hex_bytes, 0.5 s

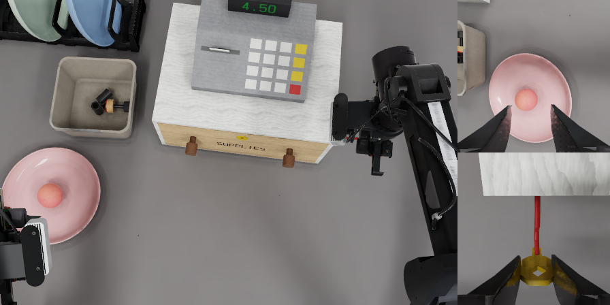R 273 789 254, 1 100 3, 13 -3 99, 27. L -293 706 74, 20 90 40, 5 40 -92, 32. Camera 907, 2 96 28, 100 -2 0

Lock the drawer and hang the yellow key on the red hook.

8EE7F47E5800800800FF3800800800800800800A0C
